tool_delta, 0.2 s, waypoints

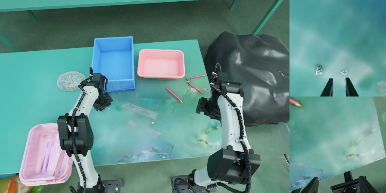R 268 725 261, -1 100 0, 93 1 -37, 60. L -246 863 361, 0 100 2, 80 -2 60, 20. Camera 899, -2 90 44, 100 2 0

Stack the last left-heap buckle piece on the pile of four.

R500500500499501500501 L493507507502497488499
